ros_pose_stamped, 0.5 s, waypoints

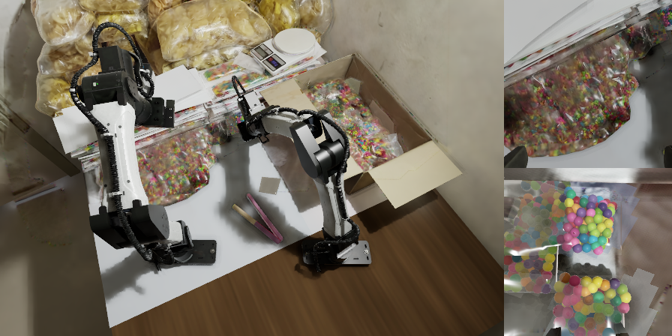R 437 34 29, 46 21 -86, 43 -90 1, 33. L 274 276 306, 46 0 -89, 0 -100 -1, 94. Camera -198 8 896, 48 2 -88, 1 -100 -1
right_pose: {position: {x: 0.4375, y: 0.0345, z: 0.0287}, orientation: {x: -0.941, y: -0.215, z: -0.258, w: 0.052}}
right_gripper: {position: 0.0328}
left_pose: {position: {x: 0.2740, y: 0.2756, z: 0.3060}, orientation: {x: -0.972, y: 0.003, z: -0.234, w: 0.003}}
left_gripper: {position: 0.0940}

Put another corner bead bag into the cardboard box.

right_pose: {position: {x: 0.3946, y: -0.0031, z: 0.1932}, orientation: {x: -0.946, y: -0.164, z: -0.277, w: 0.041}}
right_gripper: {position: 0.0278}
left_pose: {position: {x: 0.2739, y: 0.2756, z: 0.3062}, orientation: {x: -0.972, y: 0.003, z: -0.234, w: 0.002}}
